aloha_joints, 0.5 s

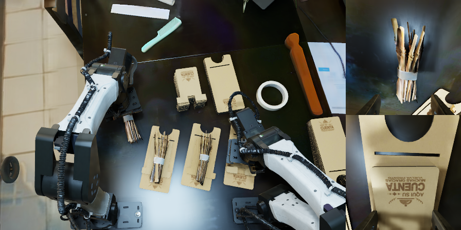R joints 23 67 29 -47 4 33, 156 -176 26, 9 -3 -100, -18 -98 1, 66. L joints -10 97 66 -58 0 -28, 291 177 73, 1 0 -100, 30 -95 0, 57. Camera -17 43 918, 33 -1 -94, -4 -100 0
[-0.177, 1.700, 1.150, -1.013, -0.003, -0.487, 0.61, 0.397, 1.173, 0.501, -0.825, 0.062, 0.573, 0.70]

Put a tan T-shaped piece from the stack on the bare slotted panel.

[-0.177, 1.700, 1.150, -1.013, -0.003, -0.487, 0.62, 0.378, 1.180, 0.488, -0.782, 0.066, 0.596, 0.64]
